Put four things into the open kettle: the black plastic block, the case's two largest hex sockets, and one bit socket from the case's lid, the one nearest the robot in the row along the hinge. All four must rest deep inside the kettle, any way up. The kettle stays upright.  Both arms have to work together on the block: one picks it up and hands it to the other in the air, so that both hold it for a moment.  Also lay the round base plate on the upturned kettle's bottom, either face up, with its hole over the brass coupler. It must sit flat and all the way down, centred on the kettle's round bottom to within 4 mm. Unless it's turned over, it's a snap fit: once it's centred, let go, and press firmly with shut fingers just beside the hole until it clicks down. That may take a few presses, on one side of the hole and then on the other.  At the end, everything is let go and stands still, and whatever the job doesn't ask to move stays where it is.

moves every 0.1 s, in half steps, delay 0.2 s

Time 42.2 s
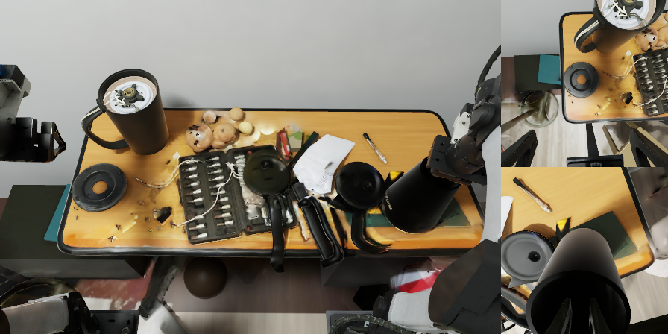C561 R596665337510597521593499462019 L409638337503590544600499497089

R386460482492486535500 L591604512514546499485
R363478487493482543500 L593604518516546497490
R349490490493482549500 L594604520518546497485
R343498493493484551500 L594604522518546497490
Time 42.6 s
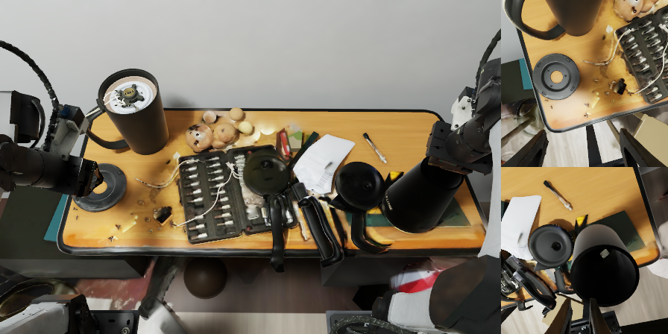C561 R589653337503597524594505466019 L423658333512591539597498475070

R335506491494482555507 L590600522520544495487
R329518486494482559507 L588596522520540495492
R327520488496482560509 L570588521518528493494
R325512492500482562506 L558580520516518493500
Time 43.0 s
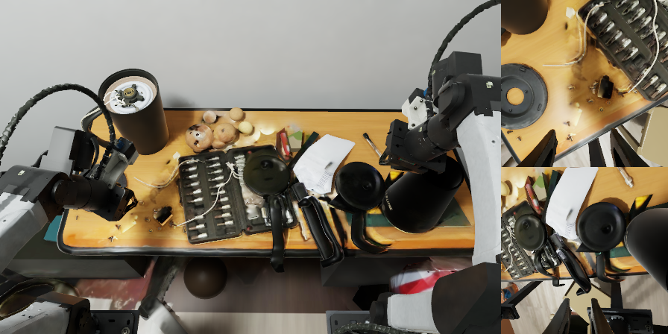C561 R562655337475595518593529479023 L438681331522591535586498450050

R323504498504482562509 L538556521516510493500
R322502502504482564506 L530540522514504493500
R326500504504484564508 L519516521512500495500
R328496508504484564505 L513504517508500495500
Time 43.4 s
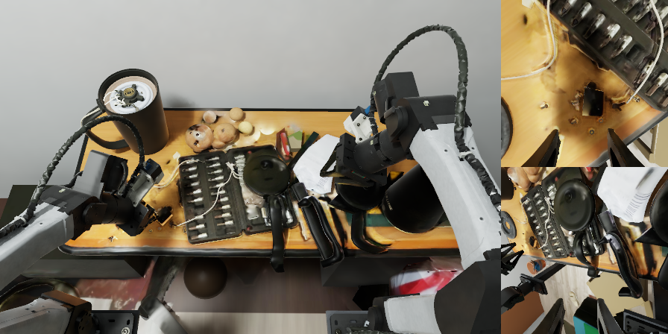C561 R539661334451587509586550486033 L445695330526590534581499441047

R346492511506486558506 L509498511506498498500
R363492514504486554500 L504502506
R395486515505490544500 L502504504
R417482514504492536500 L500504502
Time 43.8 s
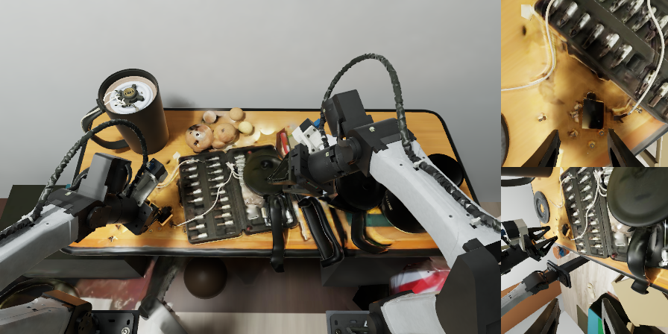C561 R512666332427569501569573494042 L447696333528588538580500440047

R447476512506496526500 L500506500
R466478508505498518500 L500504498
R480482503503498510500 L500504498
R486486499502498506500
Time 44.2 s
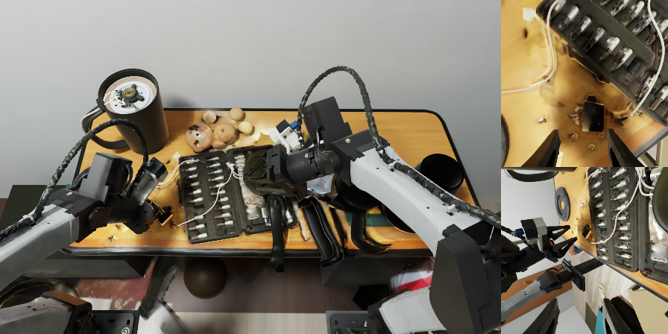C561 R501667334418558500558582497043 L447697333528588539580500441047

R488488497500496506500
R488488495500496506500
R490490497
R494494498
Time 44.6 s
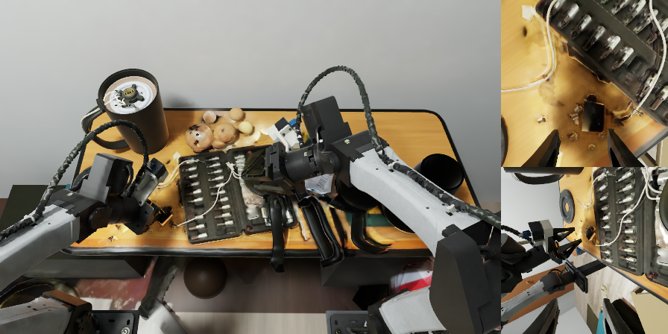C561 R500666334417556500556583497043 L447697333528588539581500441047

R496496500
hold
hold
hold
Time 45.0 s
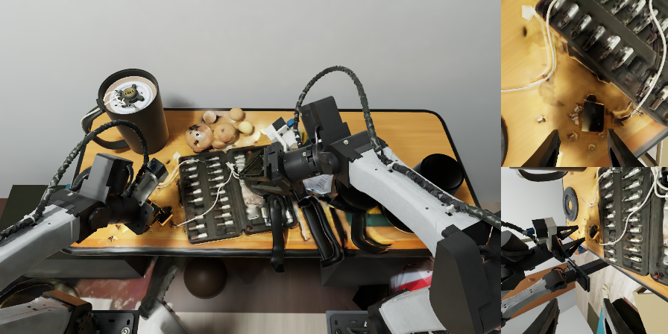C561 R499665334416554499554584498043 L447697333528588539581500441047

hold
L505512492500506500495
L509526483500512500495
L511538481500514500500
L511540487502514498500
L512532499504510496500
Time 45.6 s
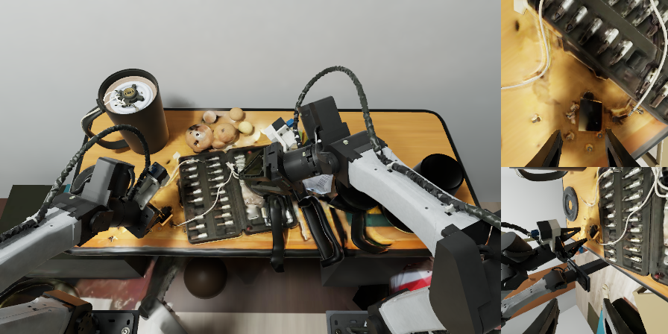C561 R499665334416554499554584498043 L447700331528588537580500439043

L513526507506508496500
L513510511506506496500
L513502507506506496500
L510496505504506496494
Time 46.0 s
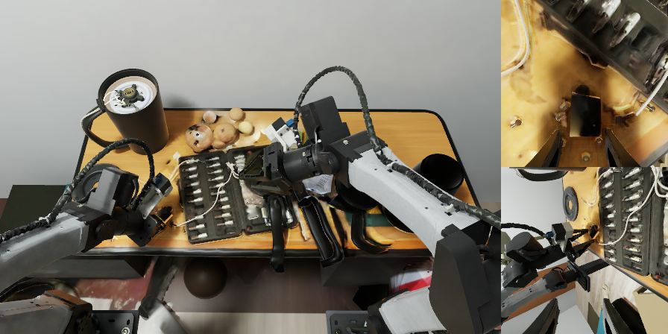C561 R499665334416554499554584498043 L447707329528589536578500438043

L508498501502506496494
L506498502502506496488
L506498500500504496488
L506498500500504498488
